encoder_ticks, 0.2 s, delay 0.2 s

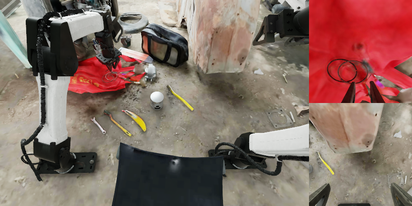R joints -14 77 99 -85 -6 -11, 272 -358 312, 47 0 -88, -2 -100 -1, 93. L joints -15 135 117 -72 -5 -61, 446 204 47, 2 9 -100, 72 -69 -5, 23. Camera -94 4 560, 53 -2 -84, -2 -100 1
1889,2924,3170,1086,1976,1922,93,1875,3589,3383,1228,1989,1350,23

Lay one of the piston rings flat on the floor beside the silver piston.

1889,2924,3170,1086,1976,1922,94,1874,3593,3384,1248,2019,1366,23
